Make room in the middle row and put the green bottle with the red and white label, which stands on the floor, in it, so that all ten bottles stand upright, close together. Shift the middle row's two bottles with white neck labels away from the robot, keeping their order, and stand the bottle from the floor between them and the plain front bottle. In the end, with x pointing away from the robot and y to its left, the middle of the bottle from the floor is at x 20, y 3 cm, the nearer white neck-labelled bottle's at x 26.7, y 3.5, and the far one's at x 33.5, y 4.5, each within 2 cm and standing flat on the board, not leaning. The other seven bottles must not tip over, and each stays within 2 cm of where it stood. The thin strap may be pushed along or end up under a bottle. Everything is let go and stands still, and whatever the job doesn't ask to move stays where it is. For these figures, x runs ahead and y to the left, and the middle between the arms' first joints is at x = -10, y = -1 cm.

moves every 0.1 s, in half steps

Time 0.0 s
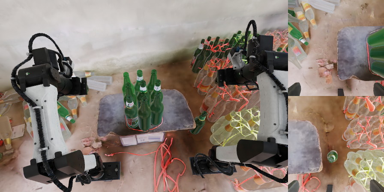C555 R587631359498588548600500505094 L424631350497587549600500508094

L527496513503500501460
L554492527505500502460
L558490531507498501475
L556488537509492500500
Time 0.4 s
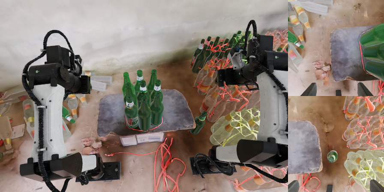C555 R587631359498588548600500505094 L432631352499587549600500502053

L555488542509486500500
L562484547511486499500
L566480552513486500500
L564474553516484501500
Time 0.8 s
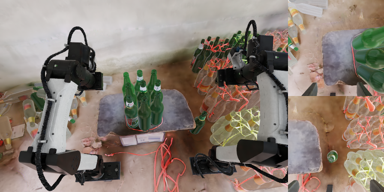C555 R587631359498588548600500505094 L445632358498587550600501502051

L564472553518484500500
L564476553515484499500
L564480553515484499500
L564482553515484499500
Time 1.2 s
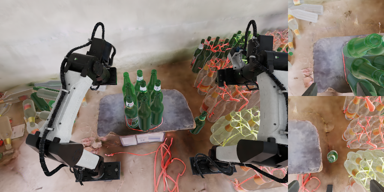C555 R587631359498588548600500505094 L458632365497585552600502503051

L567486554513486498500
L567488554513486498500
L569488553513486498500
L570492550511488499500
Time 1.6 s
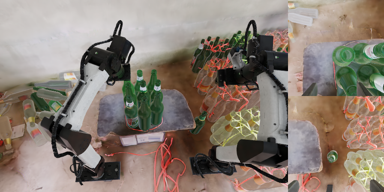C555 R587631359498588548600500505094 L471633372496584554600502505051

L569492548511488499500
L563494545509488500500
L543494532506488499500
L532494524504490500500
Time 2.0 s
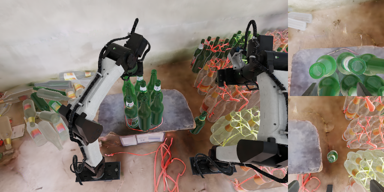C555 R587631359498588548600500505094 L482634379496583556600501507051

L522494518503490501500
L523496515504492503500
L521500512502492504500
L515502508500494504500
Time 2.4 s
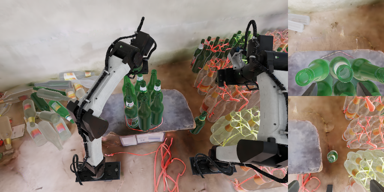C555 R587631359498588548600500505094 L488634382496582557600500508051

L510500506500494504500
L506500504500494504500
L506498504500494504500
L509500504500494504500
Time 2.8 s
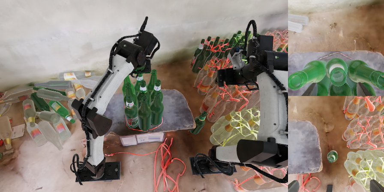C555 R587631359498588548600500505094 L490634384495582558600500509051

L507500505500494504500
L500502500498494505500
L496500497498494505500
L494500496498496505500
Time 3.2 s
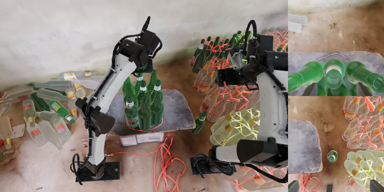C555 R587631359498588548600500505094 L492635384495582557600500509051

L494498496
L494500496
L494500496
L494500496
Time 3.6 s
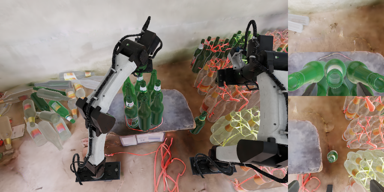C555 R587631359498588548600500505094 L491634384494582557600501510051

L496500497
hold
hold
hold
